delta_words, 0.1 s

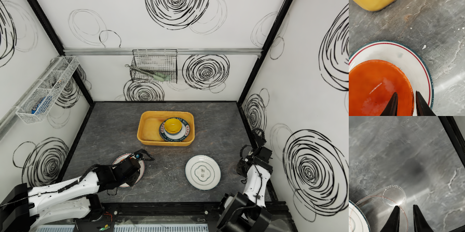R 361 813 311, 11 94 32, 86 7 -50, 22. L -207 816 307, 13 86 49, 85 16 -50, 24. Camera 883, 0 76 65, 100 -1 0

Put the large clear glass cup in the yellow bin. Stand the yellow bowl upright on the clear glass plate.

R right 0 tipaway 0 open 1 L up 1 near 1 cw 1 open 2
